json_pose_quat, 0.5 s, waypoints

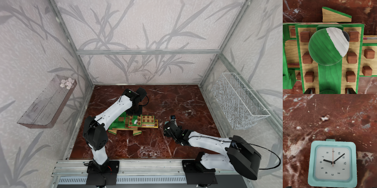R 241 -161 53, 65 0 -76, 3 -100 2, 83. L 294 103 173, 15 0 -99, -5 -100 -1, 37. Camera -116 56 886, 64 0 -77, -1 -100 -1
{"right": {"position": [0.241, -0.161, 0.053], "rotation": [0.006, 0.937, 0.017, 0.348], "gripper": 0.083}, "left": {"position": [0.294, 0.103, 0.173], "rotation": [0.001, -0.997, 0.024, -0.073], "gripper": 0.037}}

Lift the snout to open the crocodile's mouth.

{"right": {"position": [0.249, -0.161, 0.061], "rotation": [0.000, 0.925, 0.000, 0.380]}, "left": {"gripper": 0.036}}
